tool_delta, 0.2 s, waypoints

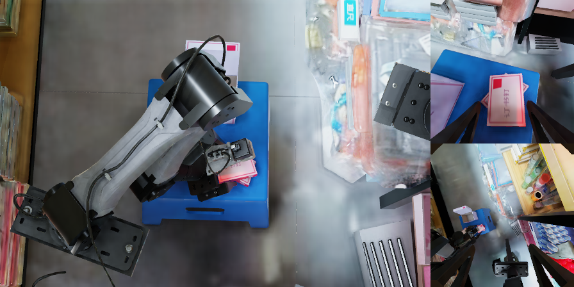R 263 676 209, 16 89 43, 94 0 -35, 92. L 28 1152 231, 63 76 17, 24 1 -97, 78. Camera 1459, 1 97 23, 100 -1 0

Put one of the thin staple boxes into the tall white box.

R500500500 L494503495500497500500
